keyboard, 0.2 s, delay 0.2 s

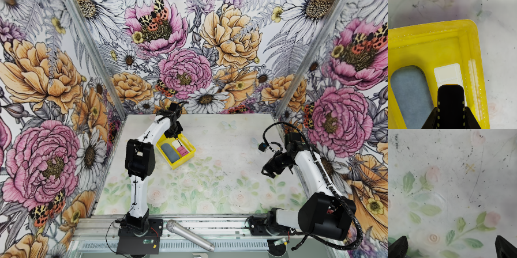R 378 760 385, -21 95 22, 73 1 68, 93. L -116 778 606, 1 95 31, 89 -15 43, 26. Camera 902, 0 77 64, 100 0 0

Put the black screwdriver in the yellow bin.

L> w1 x7
